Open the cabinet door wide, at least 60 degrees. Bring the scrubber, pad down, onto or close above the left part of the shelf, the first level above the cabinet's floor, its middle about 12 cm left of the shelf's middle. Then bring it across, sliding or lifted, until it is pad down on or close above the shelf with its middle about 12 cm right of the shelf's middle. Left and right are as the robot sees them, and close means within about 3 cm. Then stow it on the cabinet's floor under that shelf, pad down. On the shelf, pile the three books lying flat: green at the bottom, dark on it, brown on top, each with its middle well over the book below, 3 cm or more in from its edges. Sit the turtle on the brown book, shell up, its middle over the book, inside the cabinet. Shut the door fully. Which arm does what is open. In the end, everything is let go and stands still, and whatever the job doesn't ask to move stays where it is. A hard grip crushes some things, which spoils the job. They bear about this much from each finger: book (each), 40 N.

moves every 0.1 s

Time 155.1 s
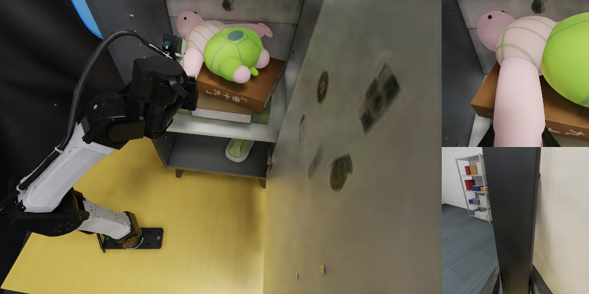C557 R533586252411502455455502589028 L476594363521528594597503477034

R500503498 L502499501
R500502498 L502499500
R500503498 L503499500
R500503498 L503499500
R500502498 L504499500
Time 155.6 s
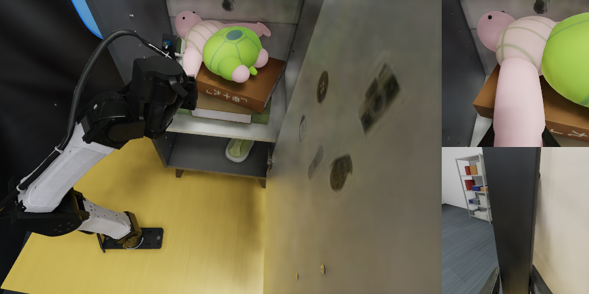C557 R533586252411502455455502589028 L476594364520528594598503478034

R500502498 L504499500
R500502498 L503499499
R500503498 L503499499
R500503498 L503499499
R500502498 L503499499
R500503498 L503499499
R500502498 L502499499
R500503498 L502499499
R500502498 L502499499500501499533
R500503498 L502499499500501499533
R500503498 L501499499500501500525
R500502498
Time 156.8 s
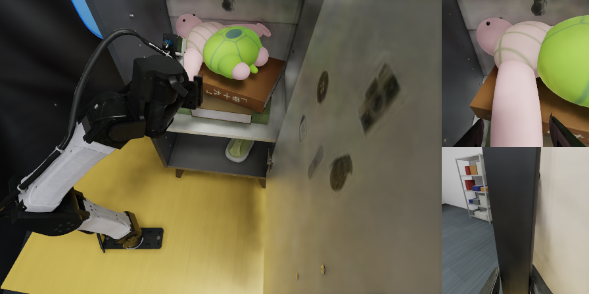C557 R533586252411502455455502589028 L476593364521527594597502477065

R500503498
R500503498
R500503498
R500503498
R500503498 L496500488
R500503498 L494499477
R500502498 L493496480
R500503498 L487490479502497496500
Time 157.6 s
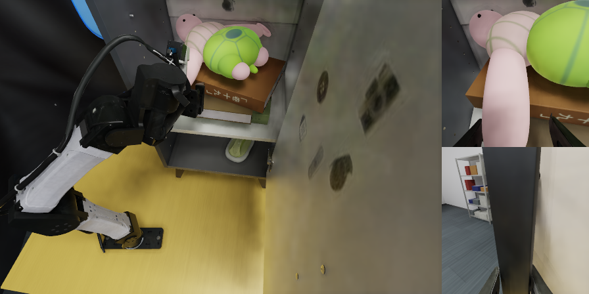C557 R533586252411502455455502589028 L477595359523530593596506474065

R500503498 L484489479502496495500
R500502498 L486489479502496495500
R500502498 L486489484502495495500
R500502498 L487490488502495495500
R500503498 L488492490502495495500
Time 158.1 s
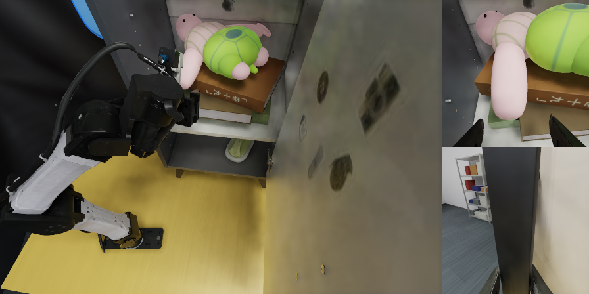C557 R533586252411502455455502589028 L476594351523530593597505475065

R500502498 L489493490502496496500
R500503498 L489493490502496496500
R500502498 L489492492502497496500
R500502498 L489492493502497496500
R500502498 L489493492502497496500
